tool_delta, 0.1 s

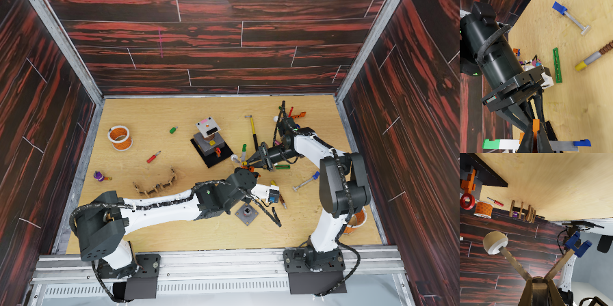R 73 799 416, -89 42 -16, 27 21 -94, 14. L 95 754 353, 55 52 65, -7 81 -59, 5. Camera 936, 1 86 50, 100 -1 0

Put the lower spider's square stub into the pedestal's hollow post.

R508499499500506495513 L500501500500500500495
